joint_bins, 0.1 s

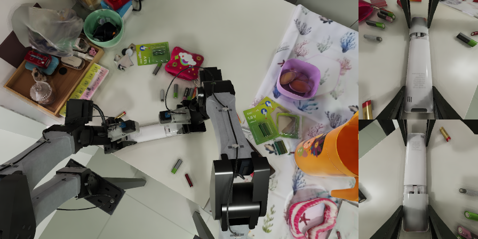R joints 33 136 106 -67 -34 -100, 305 83 24, -39 42 -82, 75 66 -2, 47. L joints 26 72 15 -21 45 70, 201 200 13, 46 -55 -70, -76 -65 2, 48. Camera 155 -8 758, 22 13 -97, 49 -87 0

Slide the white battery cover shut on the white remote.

128 128 129 128 128 128 2 128 128 128 128 128 128 12
